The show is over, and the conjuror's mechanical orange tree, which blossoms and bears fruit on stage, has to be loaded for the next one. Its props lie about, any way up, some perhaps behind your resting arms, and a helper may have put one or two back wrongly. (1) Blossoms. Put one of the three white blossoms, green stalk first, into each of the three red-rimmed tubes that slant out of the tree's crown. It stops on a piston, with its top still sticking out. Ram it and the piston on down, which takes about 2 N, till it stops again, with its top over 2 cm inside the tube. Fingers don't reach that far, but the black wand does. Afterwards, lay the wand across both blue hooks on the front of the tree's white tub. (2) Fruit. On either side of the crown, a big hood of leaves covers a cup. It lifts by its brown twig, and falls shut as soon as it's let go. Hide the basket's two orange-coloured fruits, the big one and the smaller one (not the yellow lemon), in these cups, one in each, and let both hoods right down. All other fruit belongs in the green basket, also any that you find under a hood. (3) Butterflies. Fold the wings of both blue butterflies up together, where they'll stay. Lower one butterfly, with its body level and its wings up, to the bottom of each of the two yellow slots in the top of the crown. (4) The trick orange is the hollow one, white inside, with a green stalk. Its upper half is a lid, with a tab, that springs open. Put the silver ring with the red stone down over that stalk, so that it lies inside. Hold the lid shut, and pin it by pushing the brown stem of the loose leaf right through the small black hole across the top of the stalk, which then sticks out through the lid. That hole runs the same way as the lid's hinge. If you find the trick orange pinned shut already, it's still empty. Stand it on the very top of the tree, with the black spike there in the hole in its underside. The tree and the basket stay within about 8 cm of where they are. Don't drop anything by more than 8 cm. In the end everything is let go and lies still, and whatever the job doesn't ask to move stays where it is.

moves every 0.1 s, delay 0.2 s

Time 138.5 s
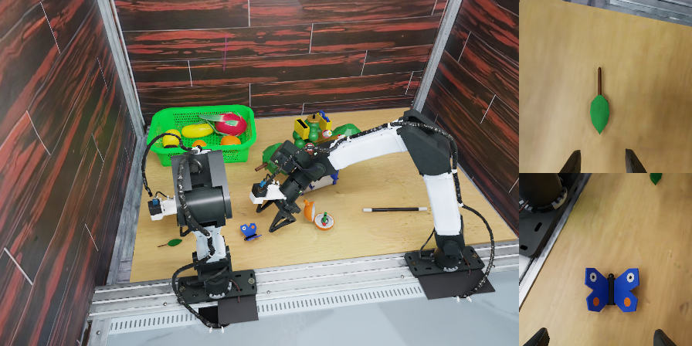C543 R503692402441573466454505589076 L445697398456588483466501594037

R490500503504501502500 L499498497
R493499503504501502500 L499498497
R493499503504501503500 L499498497
R493499503504501502500 L499498498
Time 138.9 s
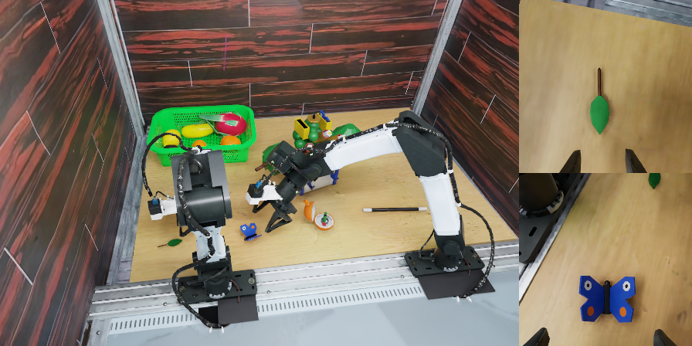C543 R502693402441573466454504589076 L445697398456588482466502594037

R493499503504501502500 L500498498
R493499503504501502500 L500499499
R493499503504501502500
R493499503504501502500
R494499503504501502500
